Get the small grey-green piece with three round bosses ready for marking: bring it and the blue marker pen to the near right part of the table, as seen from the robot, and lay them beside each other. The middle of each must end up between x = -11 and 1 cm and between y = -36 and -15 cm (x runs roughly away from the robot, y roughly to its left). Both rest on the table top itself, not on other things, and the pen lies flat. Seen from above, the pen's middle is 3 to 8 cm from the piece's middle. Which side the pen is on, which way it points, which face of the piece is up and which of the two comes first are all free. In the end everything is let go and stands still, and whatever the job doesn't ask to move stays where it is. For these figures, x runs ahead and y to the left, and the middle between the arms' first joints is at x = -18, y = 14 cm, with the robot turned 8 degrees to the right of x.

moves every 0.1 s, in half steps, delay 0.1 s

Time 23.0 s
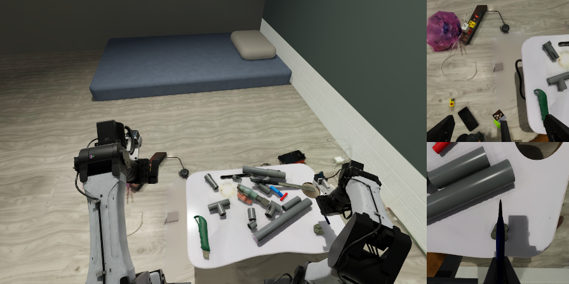C546 R609684338501600508599498515007 L447633346498588548600500503095

R592568483502484502500
R572582498506482500500
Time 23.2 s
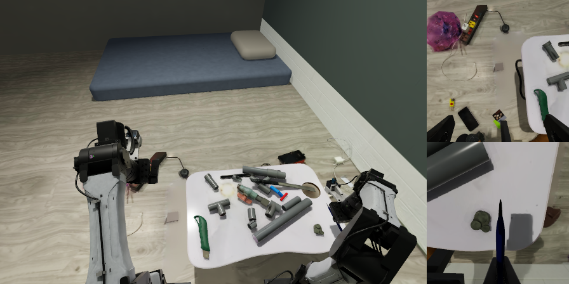C546 R619687334501600506599498514007 L447633346498588548600500503095

R538592507506484500500
R511600507504486502500
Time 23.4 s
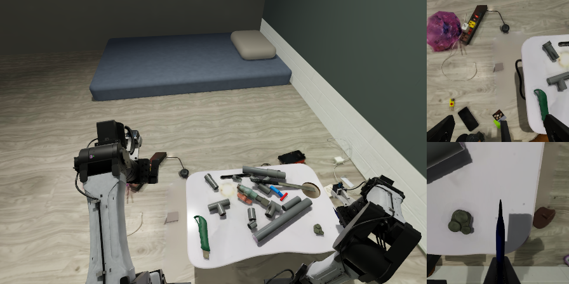C546 R625692333502600508599497516007 L447633346498588548600500503095

R496594506502488504500
R494582504502492506500
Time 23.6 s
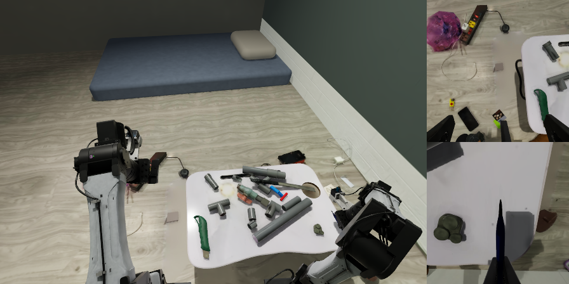C546 R626699333502600507598497518007 L447633346498588548600500503095

R492564503502494506500
R488550499499494508500
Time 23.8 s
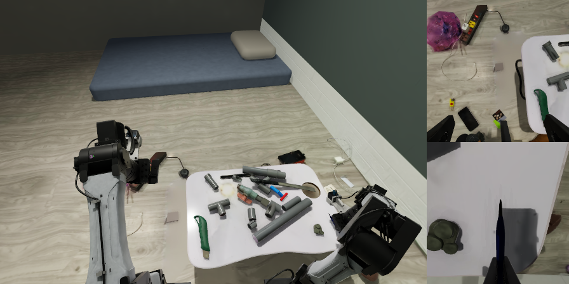C546 R626705333501600507598497520007 L447633346498588548600500503095

R486538499499494508500
R486530497499496508500
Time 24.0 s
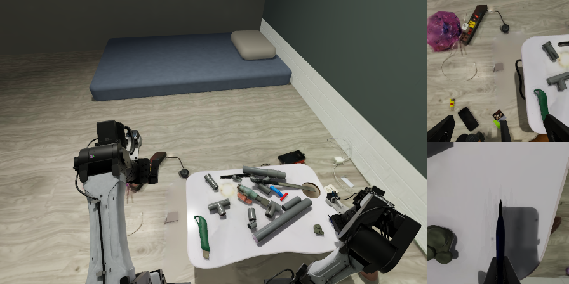C546 R626706333502600508598497520007 L447633346498588548600500503095

R482526495497496508500
R482524495497496510500
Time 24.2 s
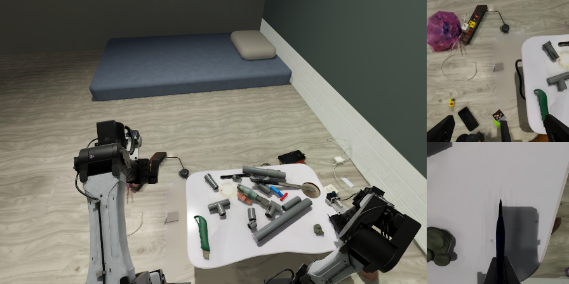C546 R626706333502600508598497520007 L447633346498588548600500503095

R481524492497496510500
R483524493497496510500
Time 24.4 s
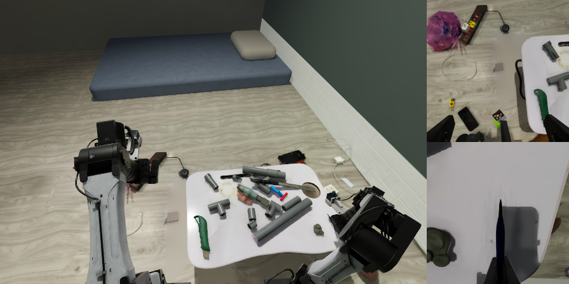C546 R626707333502600508598497520007 L447633346498588548600500503095

R483522493497496508500
R490512497498498506500
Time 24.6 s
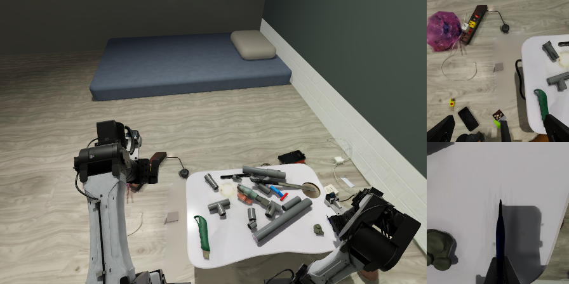C546 R625708333500600507598499521007 L447633346498588548600500503095

R496504500
hold
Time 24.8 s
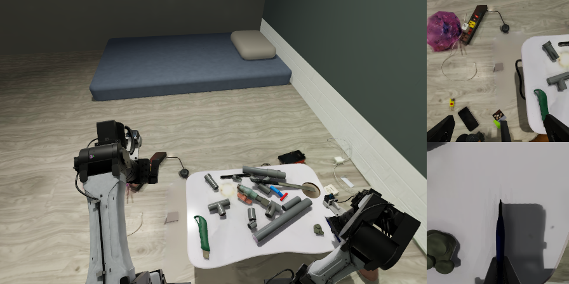C546 R624710333498600507598500521007 L447633346498588548600500503095

hold
hold
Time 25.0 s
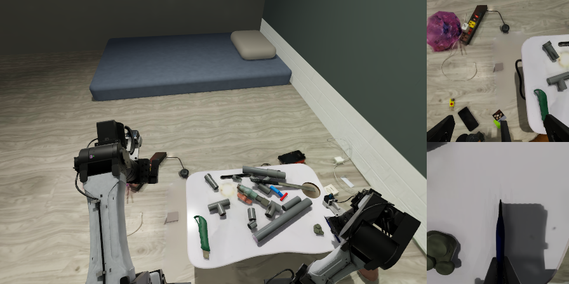C546 R624710333498600507598501522007 L447633346498588548600500503095

R502498500500500500519
R502498500500500500519
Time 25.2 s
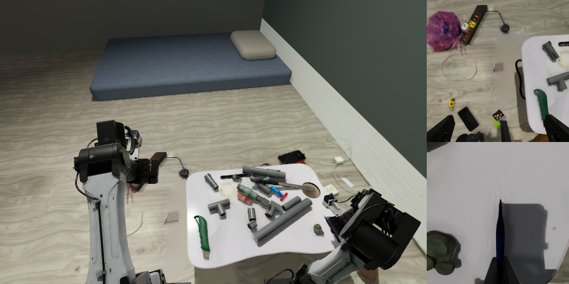C546 R624710333498600507598501522014 L447633346498588548600500503095

R502498500500500500512
hold
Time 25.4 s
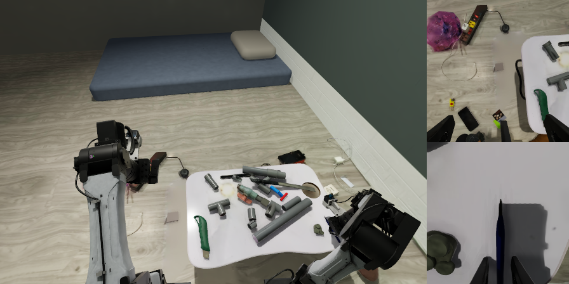C546 R624710333498600507598501522026 L447633346498588548600500503095

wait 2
R500488502
R500478502
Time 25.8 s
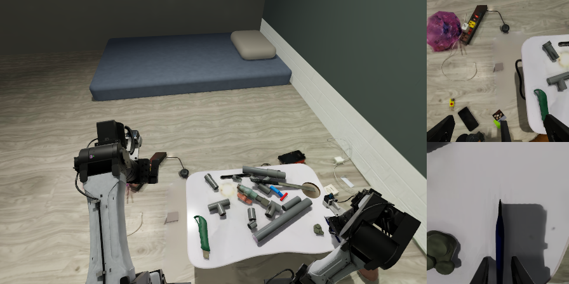C546 R624709333498600507598501522026 L447633346498588548600500503095

R496452498
R493430491498500502500
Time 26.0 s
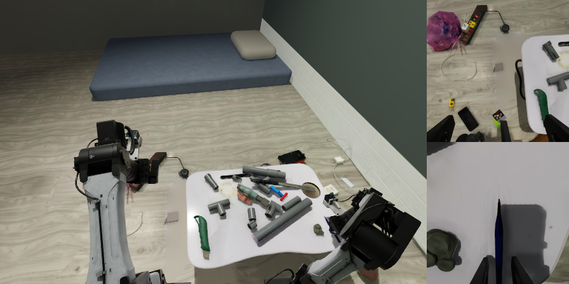C546 R625708333497600506598501522026 L447633346498588548600500503095

R491408489
R491396489
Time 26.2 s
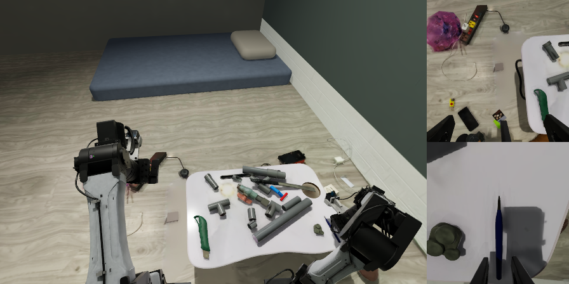C546 R625704333497600506598502522026 L447633346498588548600500503095

R493402493
R493414493500500500500
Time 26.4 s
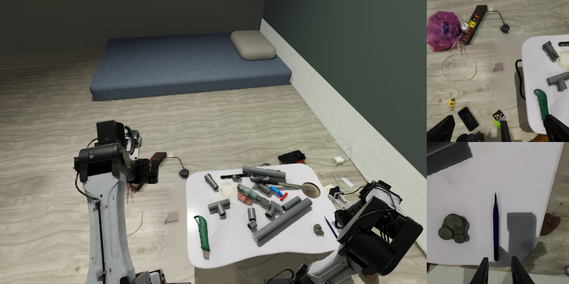C546 R625696334498600507598501522026 L447633346498588548600500503095

R493446491
R489470489
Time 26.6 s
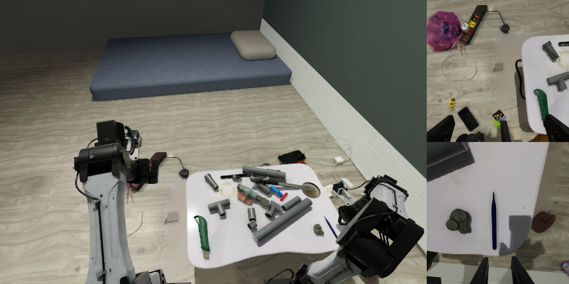C546 R626690334498600507598500522026 L447633346498588548600500503095

R489484489
R493486493
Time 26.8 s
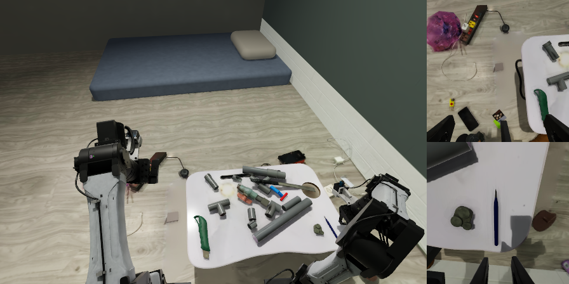C546 R625689334497600506598502522026 L447633346498588548600500503095

R496486496
R498486498
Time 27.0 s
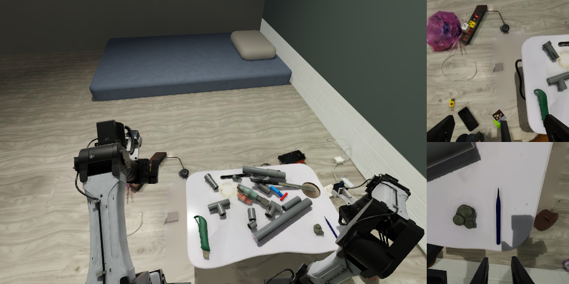C546 R625689333496600505598503522026 L447633346498588548600500503095

R498488500
R500492500
